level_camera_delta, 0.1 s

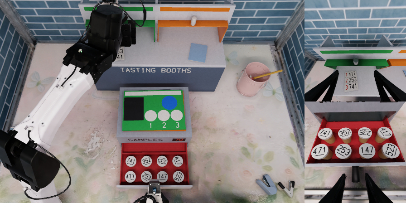R 0 827 72, -1 70 72, 100 0 1, 45. L -111 530 534, 3 41 91, 100 0 -3, 80. Camera 867, -1 89 45, 100 1 0

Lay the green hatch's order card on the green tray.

R510477498500499496501 L501508498500500499499
